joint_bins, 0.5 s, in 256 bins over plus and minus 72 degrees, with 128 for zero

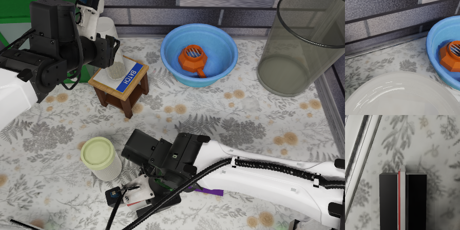R joints 64 99 71 -48 -14 -44, 117 42 96, -13 32 -94, 94 35 -1, 12. L joints -18 88 76 -18 2 0, 451 153 271, 81 -29 -51, -34 -94 0, 55. Camera -3 -2 709, 49 -2 -87, 0 -100 2

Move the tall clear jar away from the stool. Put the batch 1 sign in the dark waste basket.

128 126 129 126 128 128 0 129 124 132 122 129 127 81
